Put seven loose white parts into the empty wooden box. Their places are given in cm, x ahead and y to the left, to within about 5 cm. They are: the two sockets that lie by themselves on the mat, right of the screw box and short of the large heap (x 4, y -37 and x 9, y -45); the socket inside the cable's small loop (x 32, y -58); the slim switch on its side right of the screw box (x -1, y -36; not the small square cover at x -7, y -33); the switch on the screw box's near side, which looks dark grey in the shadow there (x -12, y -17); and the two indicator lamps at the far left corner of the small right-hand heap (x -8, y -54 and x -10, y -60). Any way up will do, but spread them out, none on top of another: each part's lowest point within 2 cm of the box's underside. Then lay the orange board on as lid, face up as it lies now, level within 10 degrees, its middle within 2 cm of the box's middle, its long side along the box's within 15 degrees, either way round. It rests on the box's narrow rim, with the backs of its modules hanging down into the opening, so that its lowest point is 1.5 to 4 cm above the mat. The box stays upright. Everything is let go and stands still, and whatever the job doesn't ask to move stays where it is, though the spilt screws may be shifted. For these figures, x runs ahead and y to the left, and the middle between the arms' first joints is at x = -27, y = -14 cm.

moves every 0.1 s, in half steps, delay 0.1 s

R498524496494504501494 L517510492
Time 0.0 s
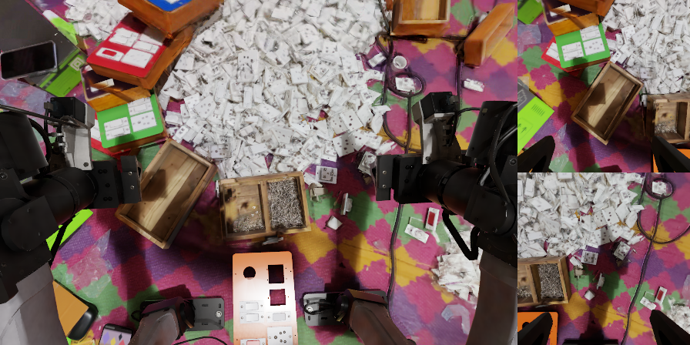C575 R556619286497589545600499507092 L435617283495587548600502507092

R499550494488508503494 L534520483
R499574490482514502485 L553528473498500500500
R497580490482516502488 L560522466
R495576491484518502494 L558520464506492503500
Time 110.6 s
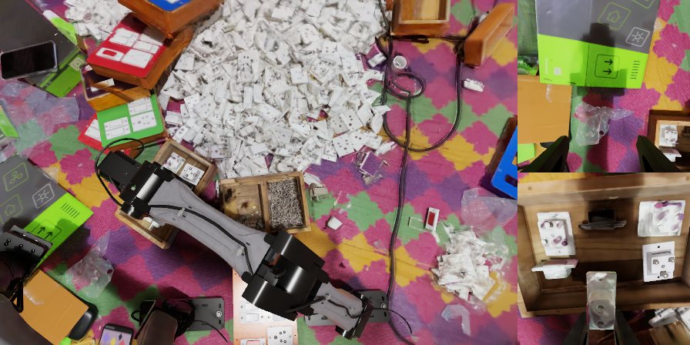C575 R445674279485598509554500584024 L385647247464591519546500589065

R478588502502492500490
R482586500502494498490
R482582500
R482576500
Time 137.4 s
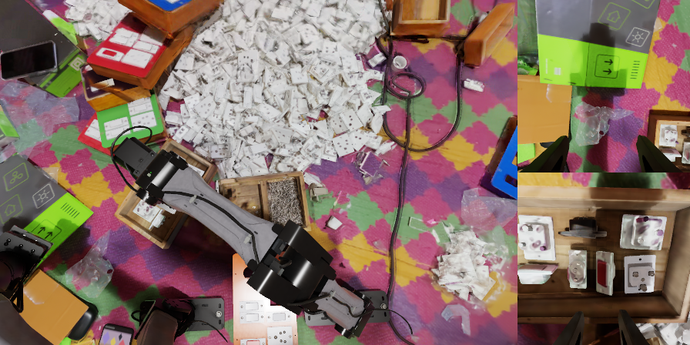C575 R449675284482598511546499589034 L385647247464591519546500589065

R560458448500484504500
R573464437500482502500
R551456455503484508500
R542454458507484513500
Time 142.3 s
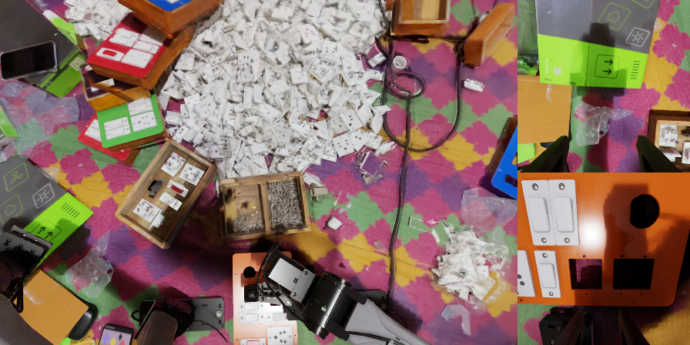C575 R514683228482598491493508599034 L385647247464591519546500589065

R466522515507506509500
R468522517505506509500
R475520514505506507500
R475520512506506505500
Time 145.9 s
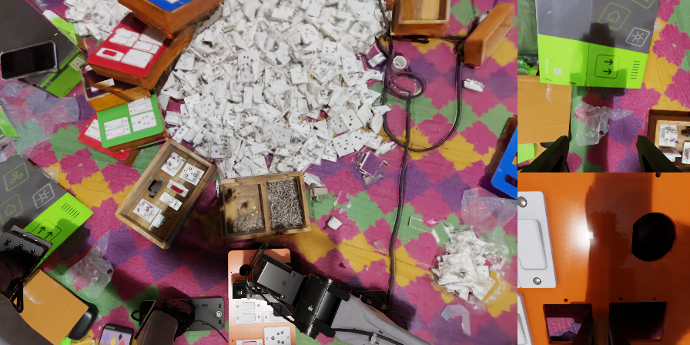C575 R506683231476597496495503600013 L385647247464591519546500589065

R517488488495500493490
R511490489494500495490
R503490494
R501488494
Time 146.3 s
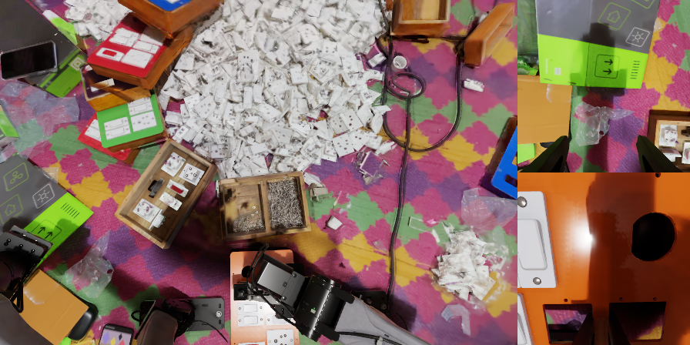C575 R508682230479598495495504600013 L385647247464591519546500589065

R496488496
R496490498
R494492497
R496496498
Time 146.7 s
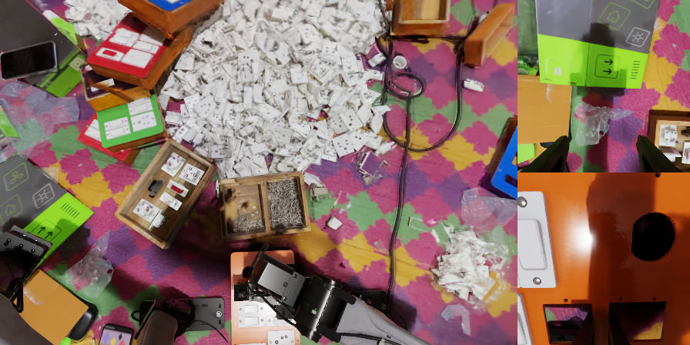C575 R509681230480598495495504600013 L385647247464591519546500589065

R496498498
R496500498
hold
hold
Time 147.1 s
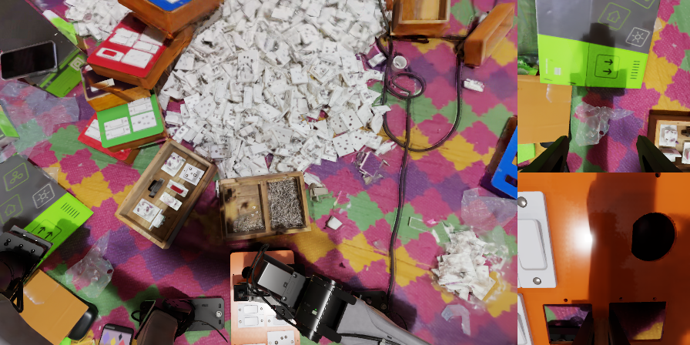C575 R508680230479598494495505600013 L385647247464591519546500589065

hold
hold
hold
R499482514500504500490
R499464530502508500490
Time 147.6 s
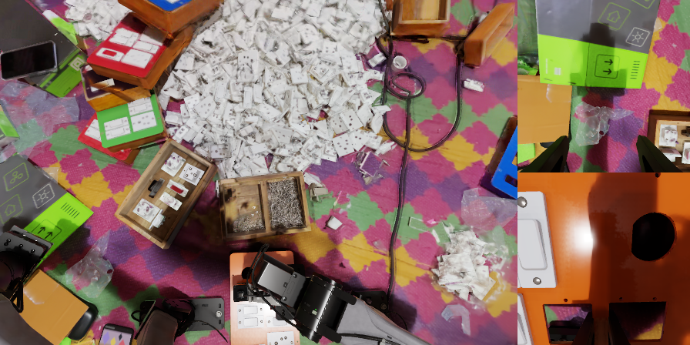C575 R508680229479598494495505600013 L385647247464591519546500589065

R496436562502514498490
R497424586502518496490
R499446592501514492490
R502472583499508492490
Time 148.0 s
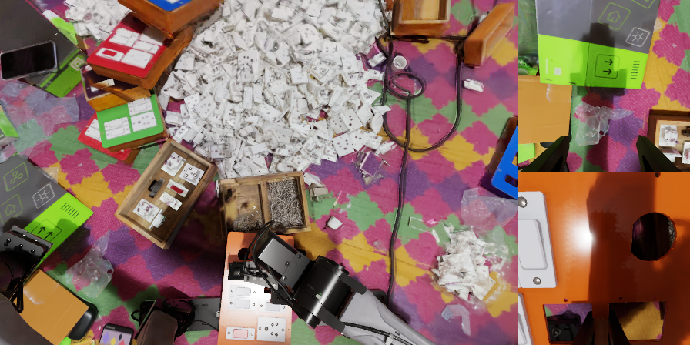C575 R505669241475597499507503600013 L385647247464591519546500589065

R505494573497504490490
R505502547497498490490
R493500552499500494490
R482500558500502496490
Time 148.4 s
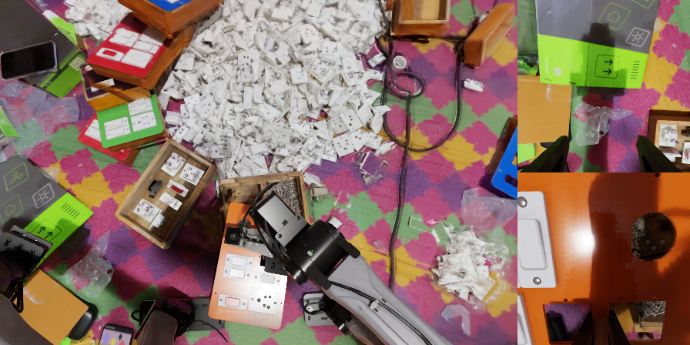C575 R504666253478598500515503599013 L385647247464591519546500589065

R476500576500508496490
R482504560500506496490
R470504557502506496490
R458504558504510496490
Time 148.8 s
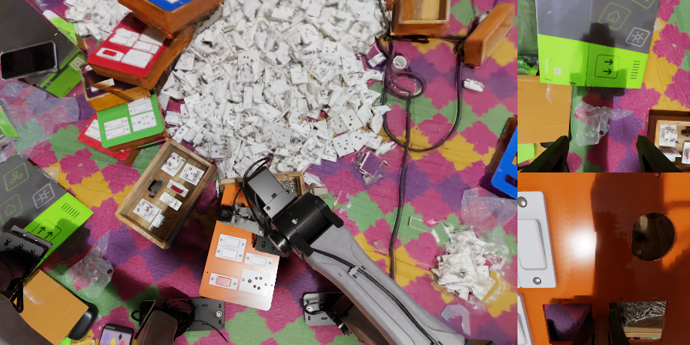C575 R500665262479598499519505598013 L385647247464591519546500589065

R445504571504514496490
R460506556504514496490
R451508549506514497490
R441508542506514497490
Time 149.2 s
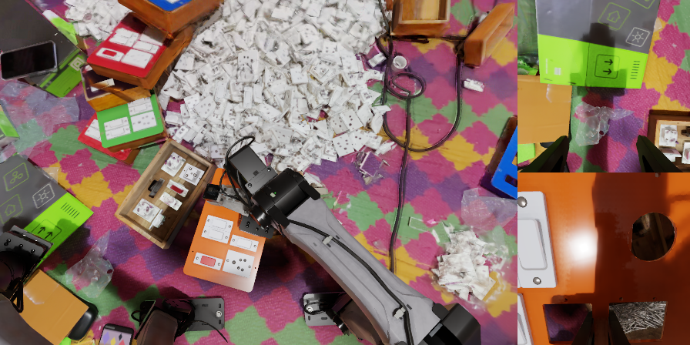C575 R493664271479598500525505597013 L385647247464591519546500589065

R423508548507516495490
R442512538507514495490
R442512536507516495490
R438512534507518495490
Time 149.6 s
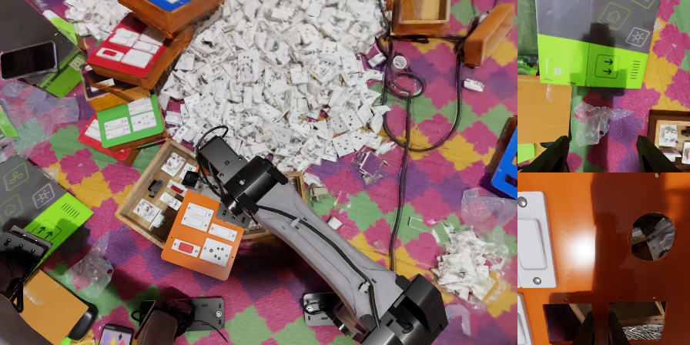C575 R482664276479598502531504595013 L385647247464591519546500589065

R420510538507518495490
R441514526507514495490
R445518525505516492490
R443516526505518492490
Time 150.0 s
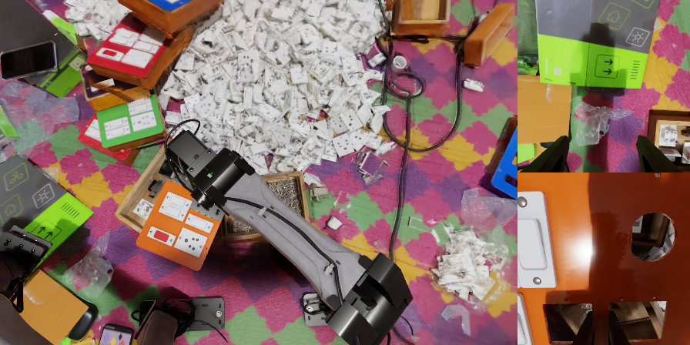C575 R471663280479598505537503593013 L385647247464591519546500589065

R424514537507518493490
R445518525505514492490
R454532521503514490490
R455544526503516488490
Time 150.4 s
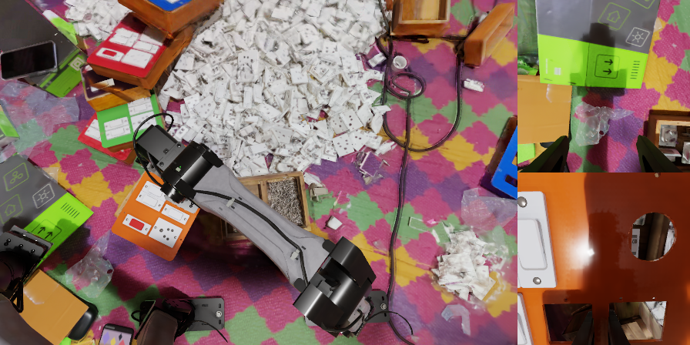C575 R458663284477597508543502590013 L385647247464591519546500589065

R442554534503516490490
R455570532505512490490
R480576522503508490490
R494572521505506492490
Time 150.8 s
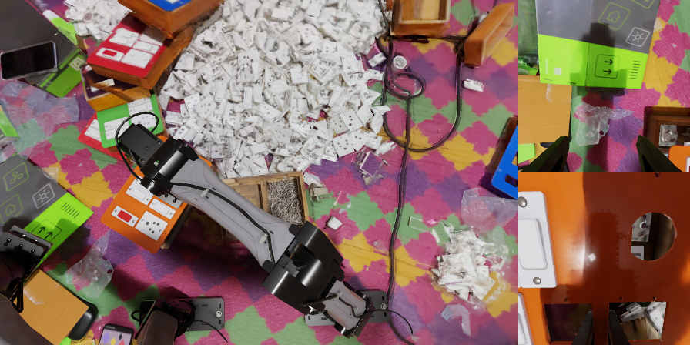C575 R451669287480598508548503588013 L385647247464591519546500589065

R494562523509504495490
R496564522509504495490
R498566520507504495490
R500562518507502493490
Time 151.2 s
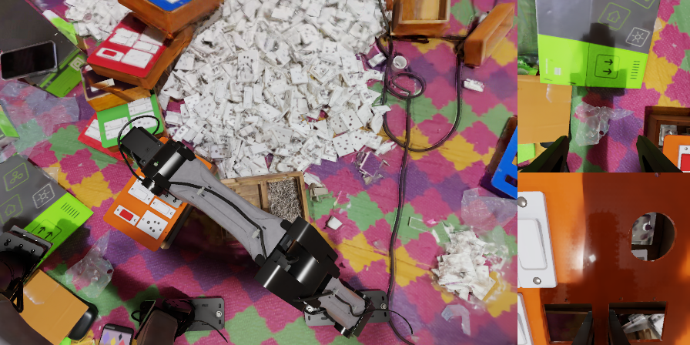C575 R450674288480598508549503587013 L385647247464591519546500589065

R502558518507502495490
R502556516507502495490
R504554517507502495490
R502552516507502495490
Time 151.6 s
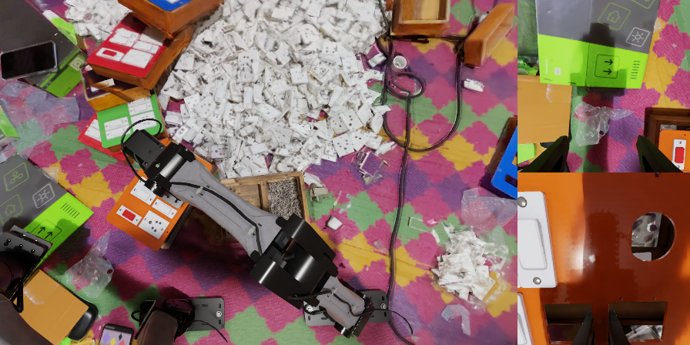C575 R449677288480598508549503587013 L385647247464591519546500589065

R502554516507502495490
R503554514507502493490
R505552513507502493490
R507546515507502493490
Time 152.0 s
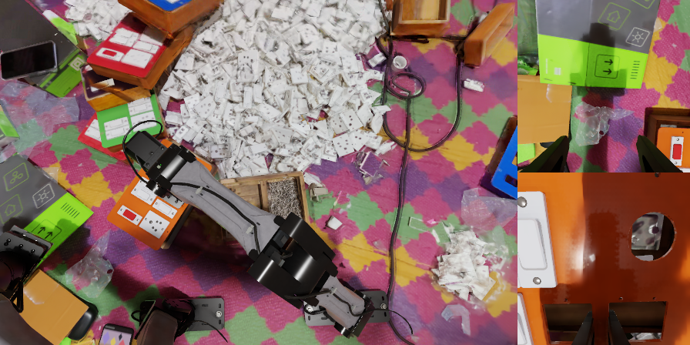C575 R449679288480598508549503587013 L385647247464591519546500589065

R507542515507502493490
R507538515507502493490
R507538515507502493490
R507536511505502492490
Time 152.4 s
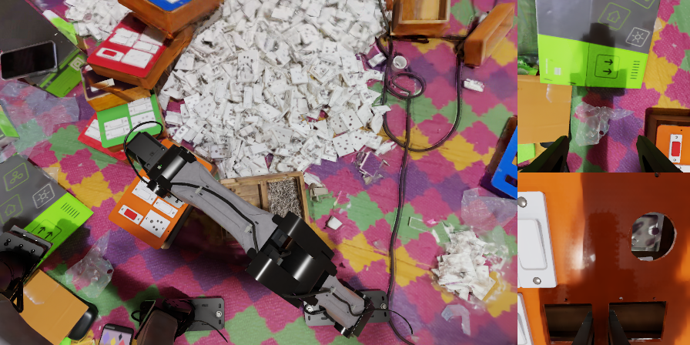C575 R449681289480598510550501587013 L385647247464591519546500589065

R505524507
R502508504
R500502504
hold
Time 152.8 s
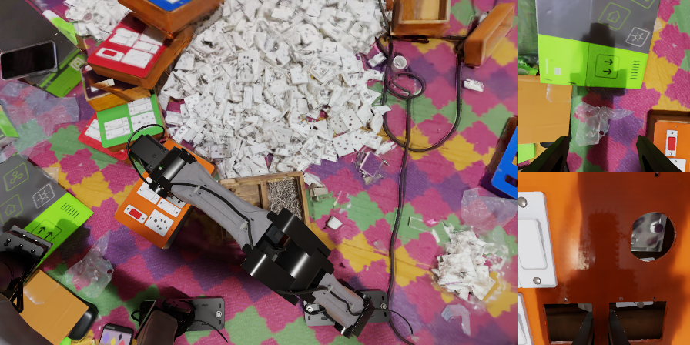C575 R450684289483598510550500587013 L385647247464591519546500589065

R500502502502500500515
R500502502502500500515
R500502502500500500512
R506504499
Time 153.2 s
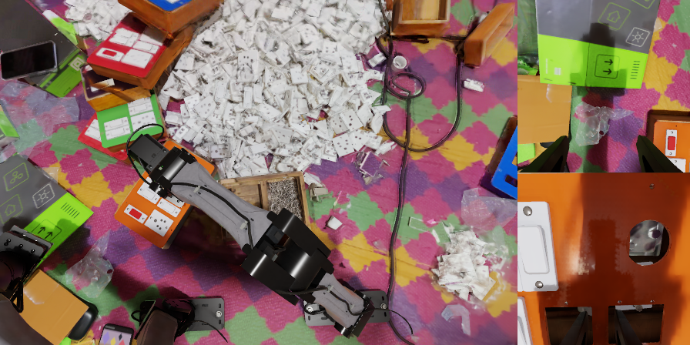C575 R449684290481598511550499587026 L385647247464591519546500589065

R509504495
R509504495
R511488493
R515474491
R519436490
R521396488
R519358490
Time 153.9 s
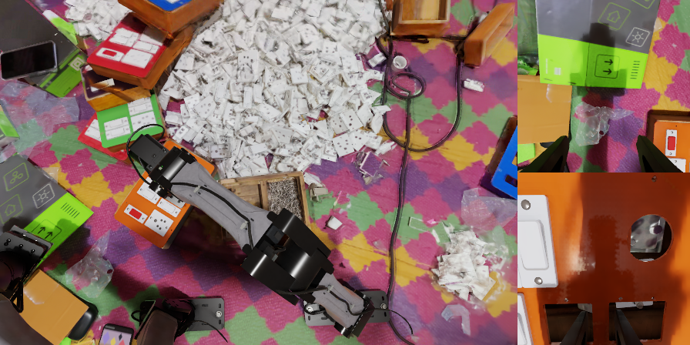C575 R450683289483598510550500587026 L385647247464591519546500589065

R517336490
R522352486
R526376481
R528414479
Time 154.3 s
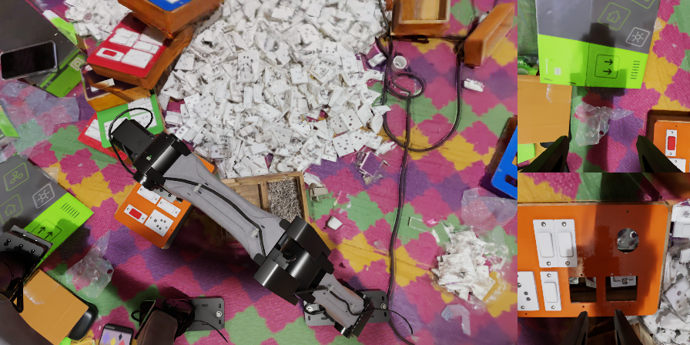C575 R449667290481598511550499587026 L385647247464591519546500589065

R526436481
R522452484
R517452490
R511452493
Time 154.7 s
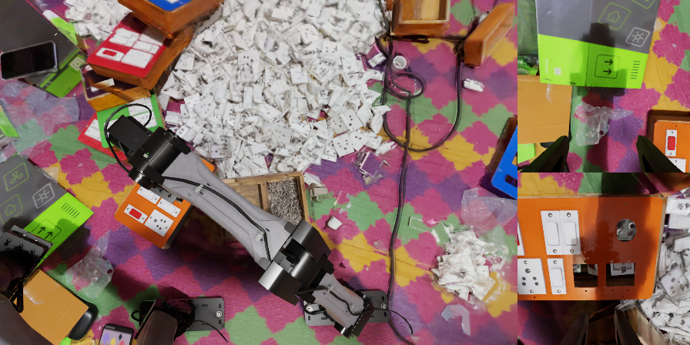C575 R451664289484598509550500587026 L385647247464591519546500589065

R509450493504500504500
R507454495505498507500
R504460496505500507500
R504474498
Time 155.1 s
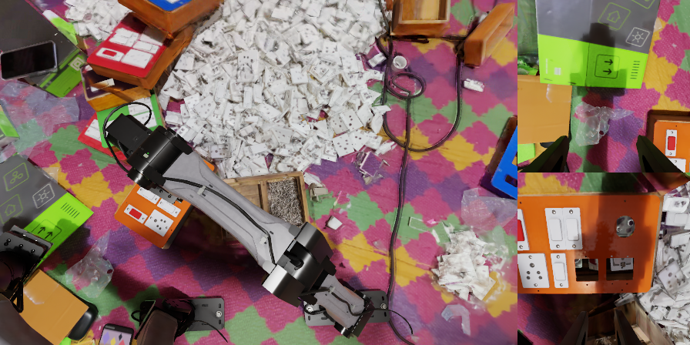C575 R452660288483598510550500587026 L385647247464591519546500589065

R502496500
R500512500
R500516500
R500516500
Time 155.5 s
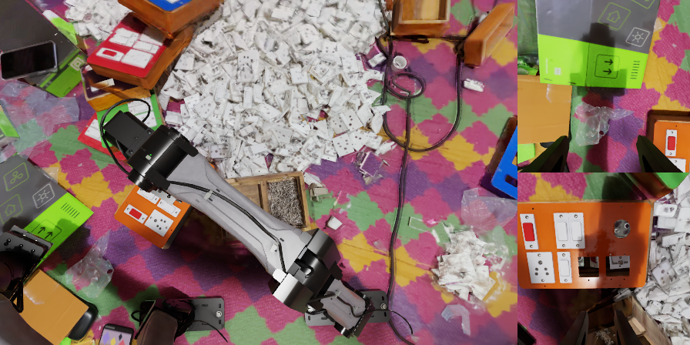C575 R452656288481597512550499587026 L385647247464591519546500589065

R500516502
R500516502
R498514502
R498514500
R500514500
R500514500
R500514500
R500514500
R500512500
R500510500
R500506500
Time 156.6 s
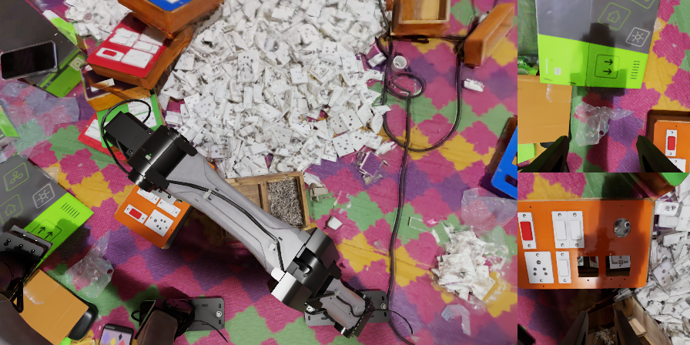C575 R452657288482598511550499587026 L385647247464591519546500589065

hold
hold
hold
hold
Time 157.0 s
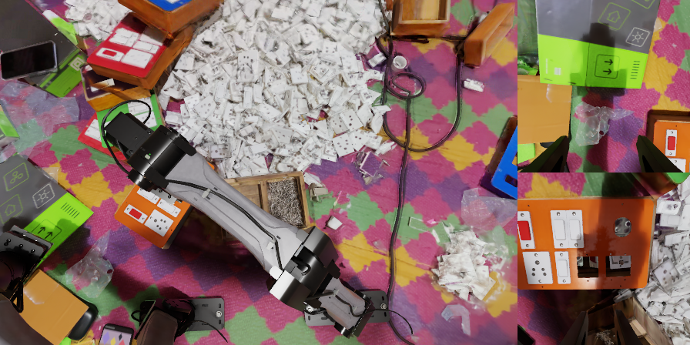C575 R452658288482598511550499587026 L385647247464591519546500589065

hold
hold
hold
hold
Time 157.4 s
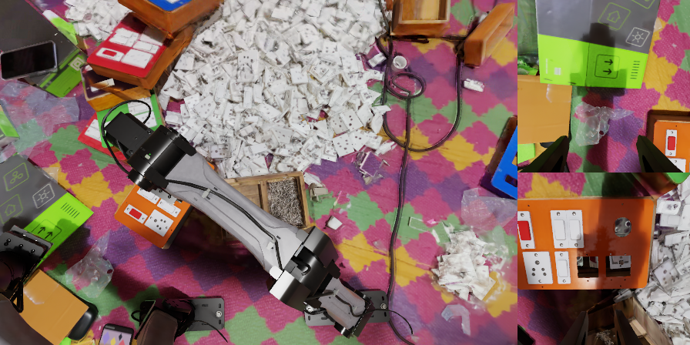C575 R452658288482598511550499587026 L385647247464591519546500589065

hold
hold
hold
hold
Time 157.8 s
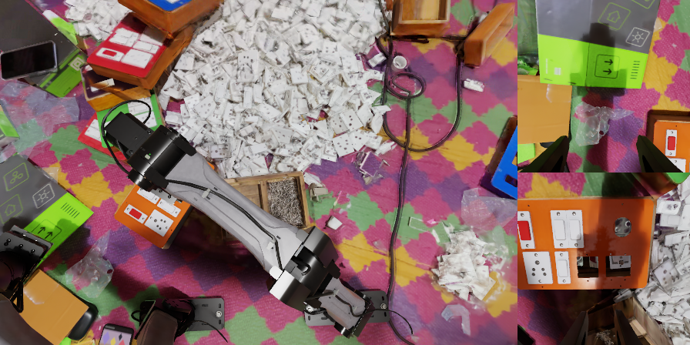C575 R452658288482598511550499587026 L385647247464591519546500589065

hold
hold
hold
hold
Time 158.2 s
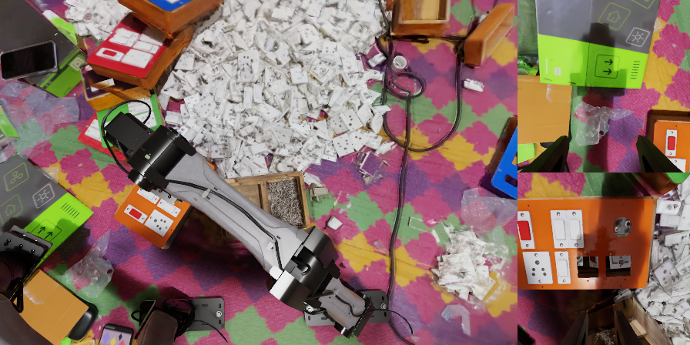C575 R452658288482598511550499587026 L385647247464591519546500589065

done
